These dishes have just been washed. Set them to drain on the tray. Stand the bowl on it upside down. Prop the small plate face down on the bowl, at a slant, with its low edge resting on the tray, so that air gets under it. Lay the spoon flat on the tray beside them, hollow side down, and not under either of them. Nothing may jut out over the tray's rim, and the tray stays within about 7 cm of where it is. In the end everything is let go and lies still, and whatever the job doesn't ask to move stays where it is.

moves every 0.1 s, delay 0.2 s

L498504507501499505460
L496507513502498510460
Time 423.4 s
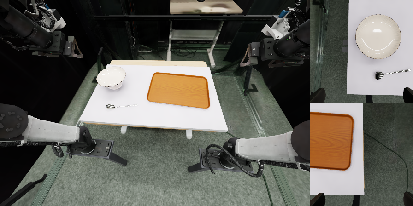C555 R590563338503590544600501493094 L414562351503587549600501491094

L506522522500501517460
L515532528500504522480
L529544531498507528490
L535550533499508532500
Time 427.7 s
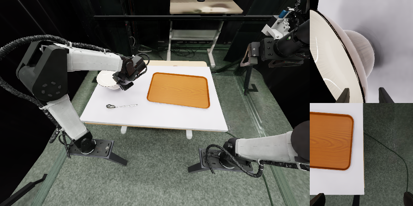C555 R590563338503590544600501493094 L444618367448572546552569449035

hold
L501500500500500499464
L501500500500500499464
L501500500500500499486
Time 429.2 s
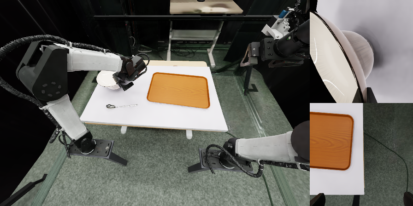C555 R590563338503590544600501493094 L445618367449573545551568447006

L546437557507530497494
L556441572511536494494
L555465579513539496494
L554485583515540497494
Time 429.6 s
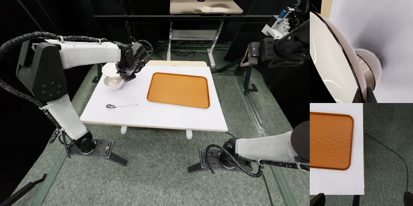C555 R590563338503590544600501493094 L455604378465576555539565435006

L542512570514537499494
L534523558515535499494
L521525538514525498494
L512525526512517498494
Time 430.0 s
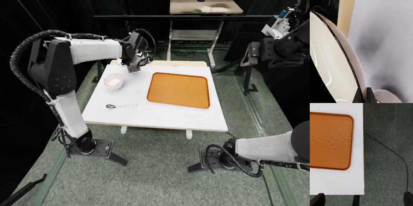C555 R590563338503590544600501493094 L464612395487576564516565426006

L509515520511508497494
L508506519511503496494
L509499520512500496494
L509497520512500495494
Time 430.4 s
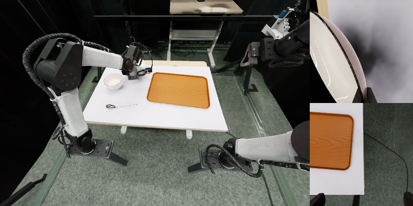C555 R590563338503590544600501493094 L463626395493578563505563423006

L508498517510500496494
L507499514507500497494
L506500511505501498494
L505502508504501498494
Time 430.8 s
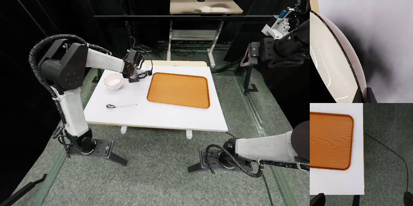C555 R590563338503590544600501493094 L463630395493578563505563423006

L505504505502501499494
L504507502500501499494
L504507502
L504506503
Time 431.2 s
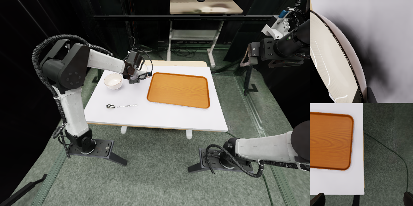C555 R590563338503590544600501493094 L463632395493578562505562422006

L504506503
L504506503
L504506503
L504506503
L503506503
L503505502
L502504500
L501502499
L501502499
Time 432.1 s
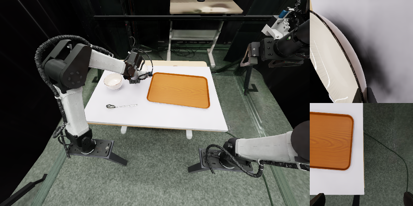C555 R590563338503590544600501493094 L464633396493577563505563423006

L501502498
L501502498
L501502499
L501502499
L501501499
L501502499
L501501499
L501501499
L500501498499501500529
L500501498499501500529
L499499499500500500521
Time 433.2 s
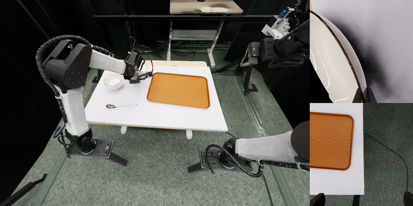C555 R590563338503590544600501493094 L464633396494577563505563423009

L498495501
L498494501
L498495501
L498495501
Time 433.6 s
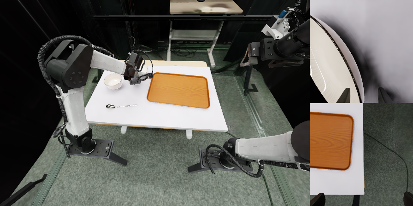C555 R590563338503590544600501493094 L464635395495579561504561421034

L498495501
L497493497500499501500
L496490493499499502500
L495484487498498502500
L494479481497498503500
L491475468493497502500
L489475456490496502500
L482482432480495503500
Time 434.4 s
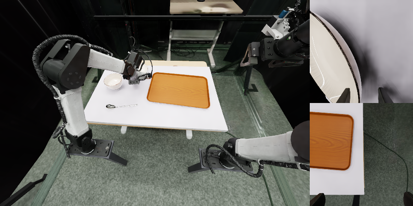C555 R590563338503590544600501493094 L463631391493581558503558419034

L476490413471495504500
L470495401464496503500
L468498395461497501500
L470502400462498499500
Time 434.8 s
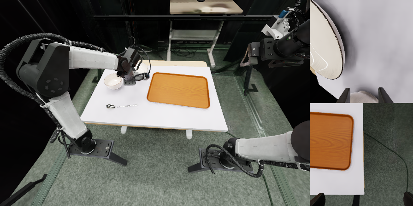C555 R590563338503590544600501493094 L457624373489590542504543410034

L473505408464499497500
L477509427470499497500
L481512443475499497500
L486511460483499498500
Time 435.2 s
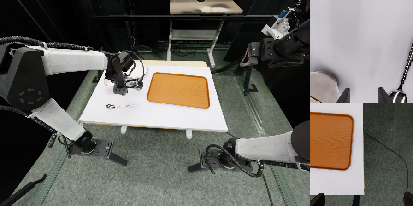C555 R590563338503590544600501493094 L450624349490599513505514401034

L490508472489500499500
L494503481493500499500
L496499486495500499500
L497498488496500499500
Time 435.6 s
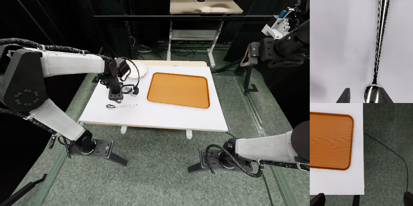C555 R590563338503590544600501493094 L446628342490600502507503400034

L497498488496501499500
L498498488496501499500
L498498488496501499500
L498498489496500499500
L498499491497500500500
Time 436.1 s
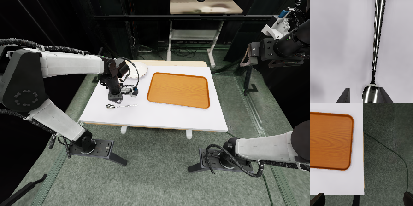C555 R590563338503590544600501493094 L446628342491600501507502400034

L498500494
L499500497
hold
hold
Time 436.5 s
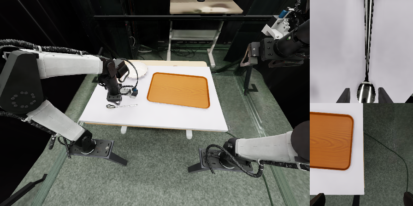C555 R590563338503590544600501493094 L445628339491600498507499400034

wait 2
L503505504502500499500
L506510506503499498500
L507516505504499498500
L508519507504500498500
L508521508504500498500
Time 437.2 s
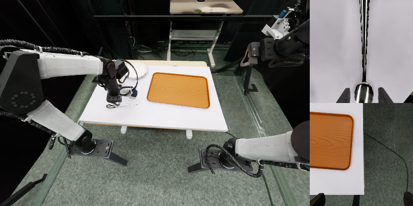C555 R590563338503590544600501493094 L445629338491600498507498400034

L508522508504500499500
L506522505501499500500
L503521501499499501500
L503516502
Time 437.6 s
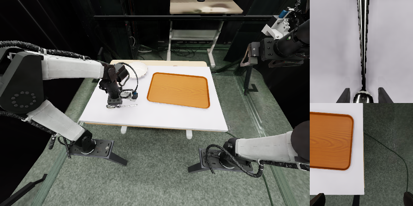C555 R590563338503590544600501493094 L445634338492600499506499400034

L503512503
L504509505
L504509505
L504509505
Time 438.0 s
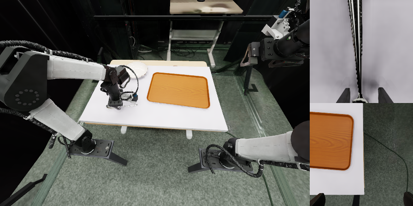C555 R590563338503590544600501493094 L445636337491600498506498400034

L504509505
L503507504
L503504503
L502502502
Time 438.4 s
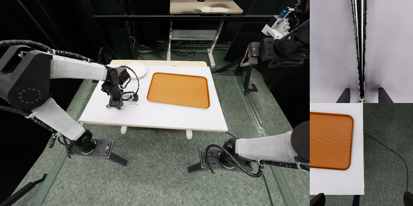C555 R590563338503590544600501493094 L445637338491600497507498400034

L502502502
L502502502
L502502502
L502502502
L502502502
L502502502
L502502502
L502502502
L502502502
R490499506503503508460 L502502502501500500466
R480499512506506517460 L502502502501500500466
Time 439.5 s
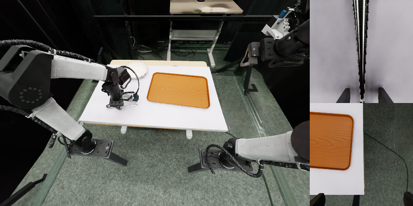C555 R590563338503590544600501493094 L445637338491600497507498400034

R461501520509509530461 L501500502501500500486
R446503526510511541481 L500500501500500500495
R427506528508510551491 L500500501500500500495
R416503528507509557500 L500500501500500500495
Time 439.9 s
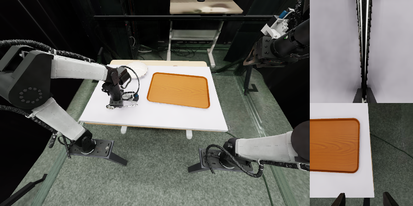C555 R584566341489588547597520485036 L446637338491600498507499400005

R410501527503507560500 L506491501501501496495
R409498527499504562500 L512482501501503492495
R411495526494500561500 L532461514511506477495
R412493524490496560500 L551441527521510463495
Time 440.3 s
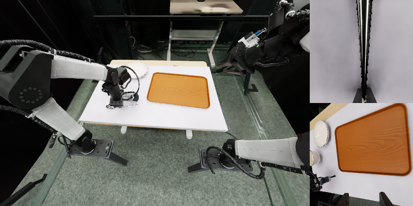C555 R561574348451573548572565476036 L446637338492600498507498400005

R415493520484491556500 L567422540534514451495
R418497517480487553500 L575414546540518445495
R428498512478485545500 L574416544542521444495
R437497507478484538500 L572417541542523445495
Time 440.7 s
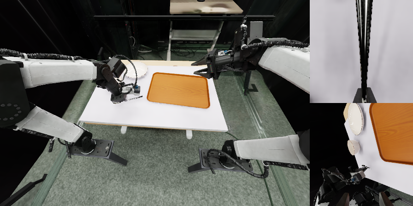C555 R537580355418545536532587463036 L461621345531593520502520402005

R450494505482485529500 L570420536543525448495
R460495502485486523500 L568417533544526450495
R473500499489489515500 L562423528543526454495
R482506496492492509500 L557432522540526458495
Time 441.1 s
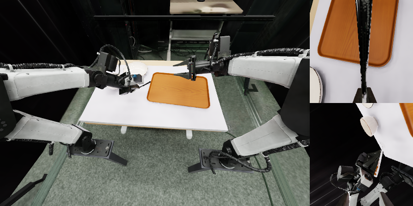C555 R520585360405524519510583445036 L480607354574558534501549413005

R490504494495494505500 L550443515537526462495
R493502493497495504500 L546447510536527465495
R495501493498495503500 L539456508532524471495
R495502493499495503500 L534458509529520475495
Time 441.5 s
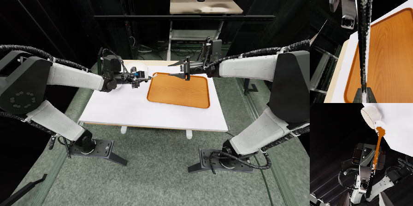C555 R517587361403520515507580441036 L496603361594523525504567426005

R496502493499496502500 L524464511523513481495
R496502493499496502500 L517476512516507488495
R497502493499496502500 L509480508511504492495
R498502495499497502500 L505480505509502494495
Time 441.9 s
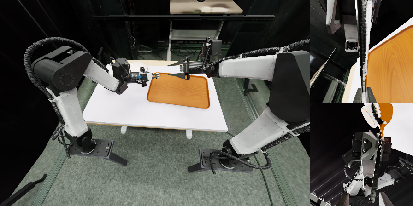C555 R516587360403519513508580441036 L505602365599505513505576435005

R499502497 L503479503508501495495
L503480503507501496495
L503482504507500496495
L502482504506500496495
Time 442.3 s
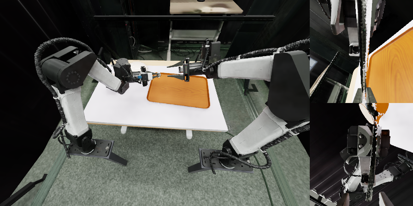C555 R516587359402517510508580440036 L505601366599503512505577437005

L502484503506500496495
L501489502504500498495
L500494501
L500497501
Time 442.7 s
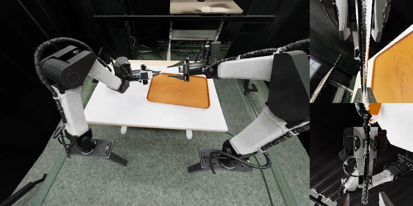C555 R516587359402517510508580440036 L506598367599499512508580441005

L500498500
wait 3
R496499504501502500500
R491499506501503500500
R487500507501503500500
R485503508501504499500
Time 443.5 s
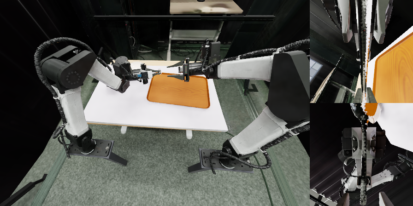C555 R515587358402516510507580441036 L506597367599499511508580441005

R485505509501504499500
R486506509501504499500
R488506508500503499500
R490506506500503498500
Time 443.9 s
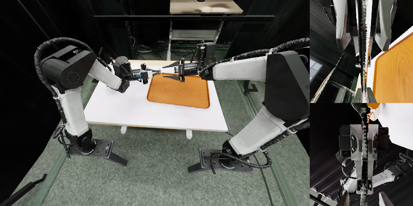C555 R509588358402516508508580440036 L506597367599499511508580441005

R494504506501503498500
R498502507501504498500
R500501509502504499500
R501501509501504499500
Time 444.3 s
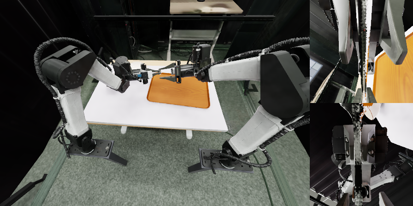C555 R506589357402516507509579440036 L506597367599499511508580441005

R501501509501504499500
R501501508501504499500
R501500507502503499500
R501499506502502499500
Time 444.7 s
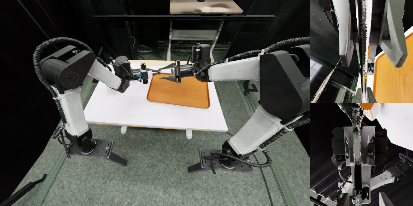C555 R506590358402517508508579439036 L506597367599499511508580441005

R501499504
R500498503
R500497502
R500497502
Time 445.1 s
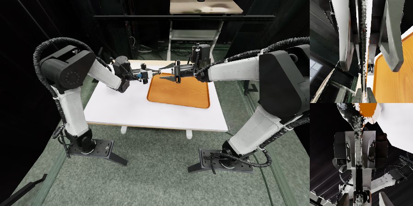C555 R506590359402518510508579439036 L506597367599499511508580441005

R500497501
R500497501
hold
hold
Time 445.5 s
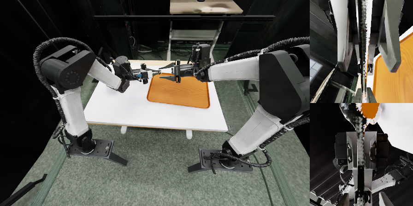C555 R506589359402517510508580440036 L506597367599499511508580441005

hold
hold
hold
R500501499499500500463
